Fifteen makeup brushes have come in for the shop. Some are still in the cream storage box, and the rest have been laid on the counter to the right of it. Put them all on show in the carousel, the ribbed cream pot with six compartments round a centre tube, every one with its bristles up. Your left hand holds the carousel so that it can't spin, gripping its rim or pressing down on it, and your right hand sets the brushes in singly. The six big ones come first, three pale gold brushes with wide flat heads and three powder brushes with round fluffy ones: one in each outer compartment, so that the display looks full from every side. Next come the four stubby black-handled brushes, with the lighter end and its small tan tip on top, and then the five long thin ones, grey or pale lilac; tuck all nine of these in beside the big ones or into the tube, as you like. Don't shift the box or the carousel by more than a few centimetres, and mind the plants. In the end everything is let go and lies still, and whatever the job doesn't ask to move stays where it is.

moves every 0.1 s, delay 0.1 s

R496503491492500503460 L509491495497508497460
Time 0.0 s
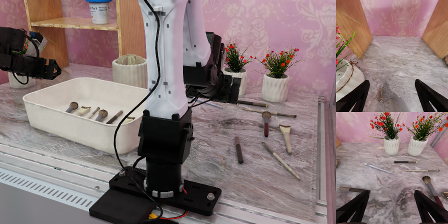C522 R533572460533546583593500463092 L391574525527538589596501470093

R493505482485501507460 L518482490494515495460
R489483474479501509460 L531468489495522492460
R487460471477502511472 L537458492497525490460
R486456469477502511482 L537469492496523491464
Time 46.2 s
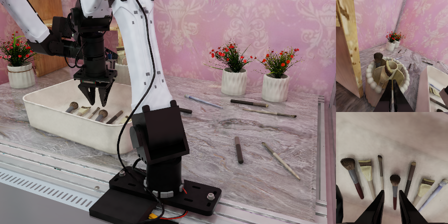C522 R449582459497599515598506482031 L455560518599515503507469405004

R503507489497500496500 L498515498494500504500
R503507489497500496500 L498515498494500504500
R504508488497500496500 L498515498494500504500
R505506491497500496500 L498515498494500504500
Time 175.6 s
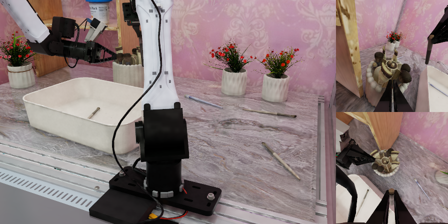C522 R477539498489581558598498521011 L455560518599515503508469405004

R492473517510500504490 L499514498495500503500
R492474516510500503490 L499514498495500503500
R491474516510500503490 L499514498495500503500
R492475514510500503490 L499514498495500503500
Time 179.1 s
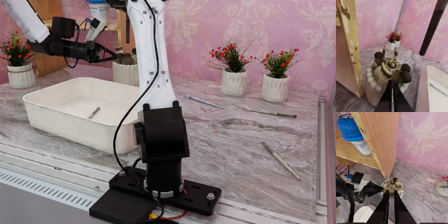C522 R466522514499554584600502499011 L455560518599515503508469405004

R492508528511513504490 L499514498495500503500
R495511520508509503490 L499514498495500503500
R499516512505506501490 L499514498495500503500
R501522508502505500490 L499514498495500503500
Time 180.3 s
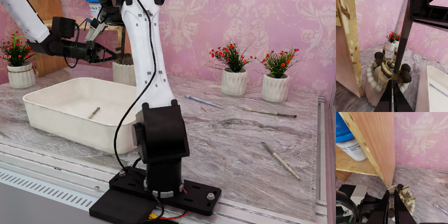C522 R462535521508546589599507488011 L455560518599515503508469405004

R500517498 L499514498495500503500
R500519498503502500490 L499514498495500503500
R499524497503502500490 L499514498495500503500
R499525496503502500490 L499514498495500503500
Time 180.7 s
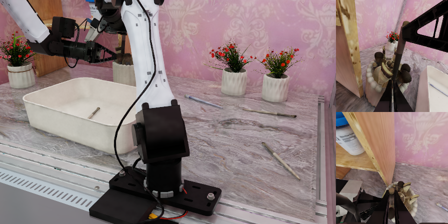C522 R461542520508546589599507488011 L455560518599515503508469405004

R499519497503502501490 L499514498495500503500
R499518497 L499514498495500503500
R500517497 L499514498495500503500
R500517497 L499514498495500503500
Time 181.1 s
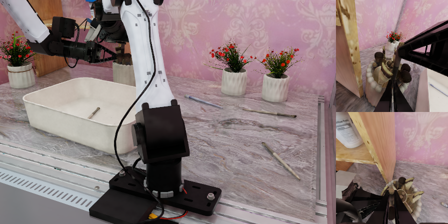C522 R461547519508544589599508488011 L455560518599515503508469405004

R500517497 L499514498495500503500
R500516498500502499490 L499514498495500503500
R501515498 L499514498495500503500
R501517498 L499514498495500503500
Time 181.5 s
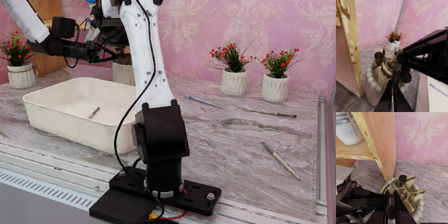C522 R460548518507543590599509488011 L455560518599515503508469405004

R502521497498502498490 L499514498495500503500
R502523496497501498490 L499514498495500503500
R502520497498501498490 L499514498495500503500
R502519497498501498490 L499514498495500503500
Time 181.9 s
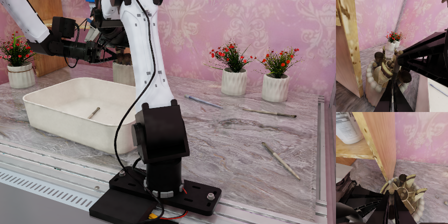C522 R460550518507543590599509488011 L455560518599515503508469405004

R501517498498501498490 L499514498495500503500
R501516498498501498490 L499514498495500503500
R501515498498501498490 L499514498495500503500
R501515498498501498490 L499514498495500503500
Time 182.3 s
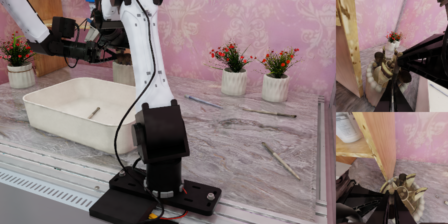C522 R460550518507543590599509488011 L455560518599515503508469405004

R501515499498501498490 L499514498495500503500
R502513499498501498490 L499514498495500503500
R502512500 L499514498495500503500
R502509499 L499514498495500503500
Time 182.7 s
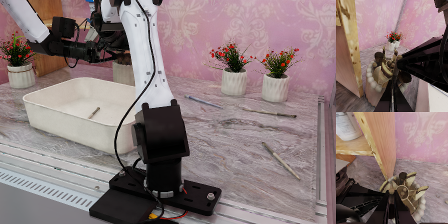C522 R460552518508543590599508487011 L455560518599515503508469405004

R502506499 L499514498495500503500
R502504499 L499514498495500503500
R502503499 L499514498495500503500
R502503499 L499514498495500503500
R502503499 L499514498495500503500
R502503499 L499514498495500503500
R502503499 L499514498495500503500
R502503499 L499514498495500503500
R501503499 L499514498495500503500
R501503499 L499514498495500503500
R501503499 L499514498495500503500
R501503499 L499514498495500503500
R501503499 L499514498495500503500
R501503499 L499514498495500503500
R501502499 L499514498495500503500
R500502499 L499514498495500503500
R500502499 L499514498495500503500
R500502499 L499514498495500503500
R501502499 L499514498495500503500
L499514498495500503500
L499514498495500503500
R500501499499501500514 L499514498495500503500
R500501499499501500510 L499514498495500503500
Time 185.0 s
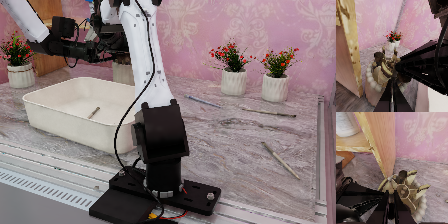C522 R460553517509544589599507487011 L455560518599515503508469405004

R500500500500500500507 L499514498495500503500
R498499501 L499514498495500503500
R497498502501499503500 L499514498495500503500
R496498501501499503500 L499514498495500503500
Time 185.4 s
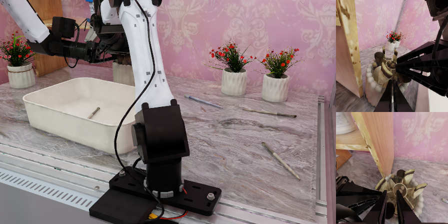C522 R461554517511545589599505485020 L455560518599515503508469405004

R496499501501499503500 L499514498495500503500
R497486495499499503500 L499514498495500503500
R498474489497499503500 L499514498495500503500
R501471477494500504500 L499514498495500503500
R503468468494502505500 L499514498495500503500
R505472461494503507500 L499514498495500503500
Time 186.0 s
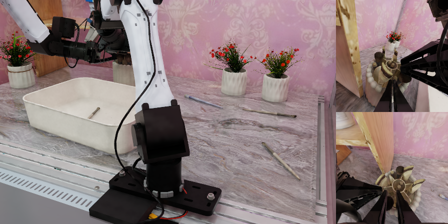C522 R461554513510551585599504485020 L455560518599515503508469405004

R506478458495504507500 L499514498495500503500
R507485458495504508500 L499514498495500503500
R507490459495505508500 L499514498495500503500
R507492461495506508500 L499514498495500503500
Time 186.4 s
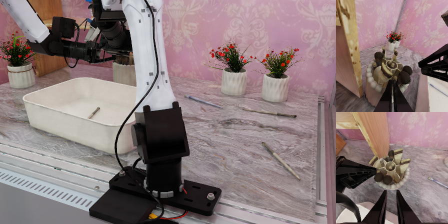C522 R465556497512564576598505481020 L455560518599515503508469405004

R507492463496506508500 L499514498495500503500
R507492464496506507500 L499514498495500503500
R508494464496507507500 L499514498495500503500
R508495465496507507500 L499514498495500503500
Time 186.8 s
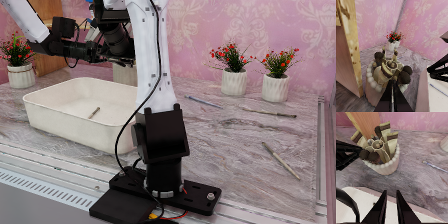C522 R468561486514572568597505475020 L455560518599515503508469405004

R507498465496507507500 L499514498495500503500
R508500466496507506500 L499514498495500503500
R507501467496508506500 L499514498495500503500
R507502468497508505500 L499514498495500503500
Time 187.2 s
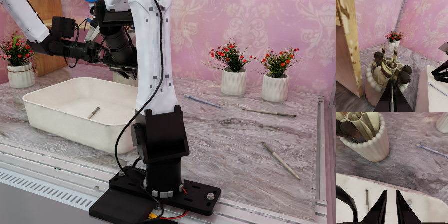C522 R473567471516581556594504467020 L455560518599515503508469405004

R507503469497508505500 L499514498495500503500
R507505470497509504500 L499514498495500503500
R507506472497509504500 L499514498495500503500
R506507475498509504500 L499514498495500503500
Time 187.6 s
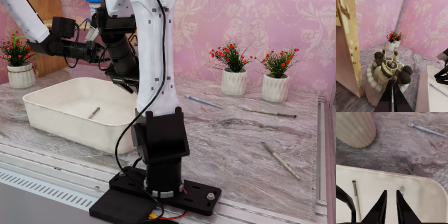C522 R476575459519587546592501460020 L455560518599515503508469405004

R505506479499508504500 L499514498495500503500
R502502486500507504500 L499514498495500503500
R500500493502505503500 L499514498495500503500
R498498497504504503500 L499514498495500503500
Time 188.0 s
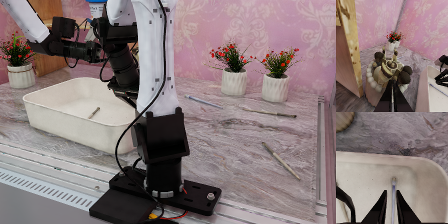C522 R479581451522590537589498454020 L455560518599515503508469405004

R498499499504503503500 L499514498495500503500
R497498502505502503500 L499514498495500503500
R496496506506502503500 L499514498495500503500
R496494507507502503500 L499514498495500503500
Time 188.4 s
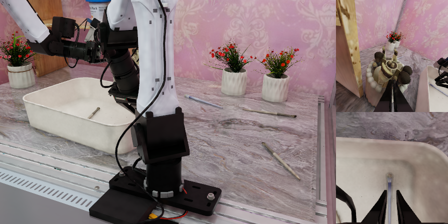C522 R480584448522591534588496452020 L455560518599515503508469405004

R496495507507502502500 L499514498495500503500
R496496507506501502500 L499514498495500503500
R496496507506501502500 L499514498495500503500
R497494508506501502500 L499514498495500503500
